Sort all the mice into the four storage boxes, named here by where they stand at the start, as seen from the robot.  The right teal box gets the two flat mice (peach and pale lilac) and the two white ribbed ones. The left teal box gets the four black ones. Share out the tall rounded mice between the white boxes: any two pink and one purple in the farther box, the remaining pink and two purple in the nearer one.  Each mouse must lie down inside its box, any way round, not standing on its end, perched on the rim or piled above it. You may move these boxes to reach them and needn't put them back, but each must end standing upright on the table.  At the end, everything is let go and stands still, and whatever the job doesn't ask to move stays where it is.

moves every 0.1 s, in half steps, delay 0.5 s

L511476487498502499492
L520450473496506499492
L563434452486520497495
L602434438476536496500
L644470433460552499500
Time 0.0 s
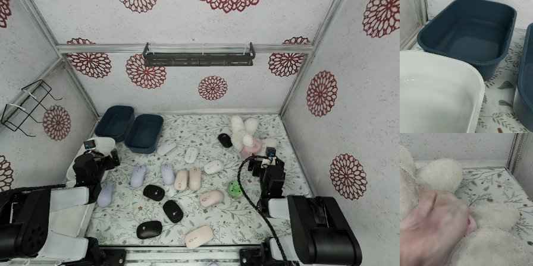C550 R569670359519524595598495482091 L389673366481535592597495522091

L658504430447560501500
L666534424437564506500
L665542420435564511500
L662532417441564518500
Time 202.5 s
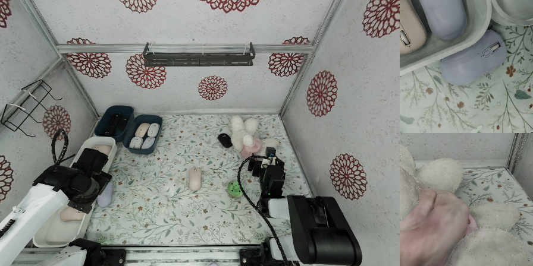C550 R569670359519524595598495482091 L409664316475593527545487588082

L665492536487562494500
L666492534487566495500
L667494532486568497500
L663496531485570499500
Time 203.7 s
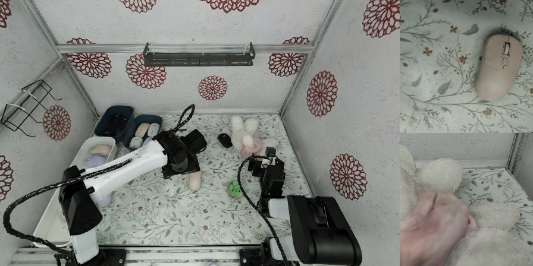C550 R569670359519524595598495482091 L485665338502597525599494515082

L510514491494506498500
L506512489494504500500
L506512487494504500500
L505512487494502500500
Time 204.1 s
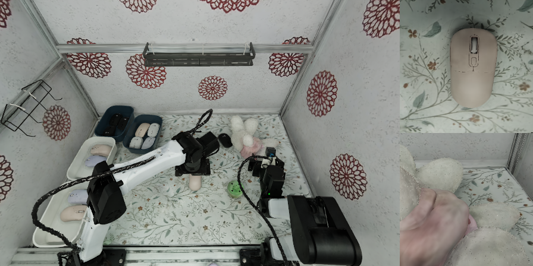C550 R569670359519524595598495482091 L491673340501598520600499502082

L505512487494502500500
L505510487494502500500
L505508487494502500500
L505508487494502500500
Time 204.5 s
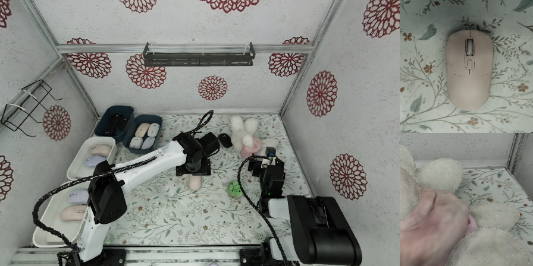C550 R569670359519524595598495482091 L491673340502598521600498500082

L505508487494502500500
L506508487494502500500
L506508487494502500500
L504508489494502500500
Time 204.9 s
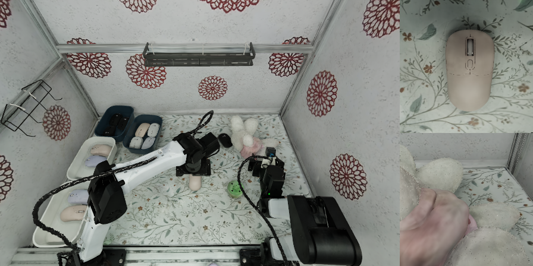C550 R569670359519524595598495482091 L491674340502598520600498500082

L503508491494502500500
L503508491
L503508491
L503508491
L503508492
L503506492
L502506494
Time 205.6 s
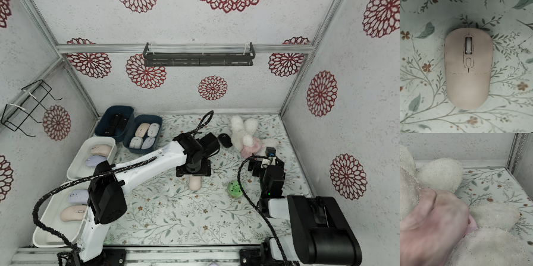C550 R569670359519524595598495482091 L491674339502598520600498500082

L501504496
L501504496
L501504496
L501504496
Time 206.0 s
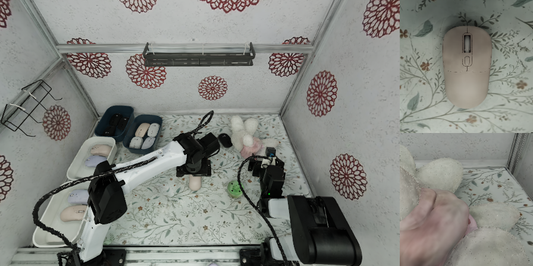C550 R569670359519524595598495482091 L492674339502598519600498500082

L502530511
L500558523
L500558525
L500566525
L500558530
L501554528
L502546526
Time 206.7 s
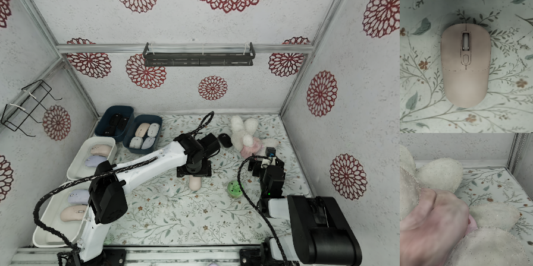C550 R569670359519524595598495482091 L492677339502598518600498499082

L503540522
L502532518
L501528515
L499526515
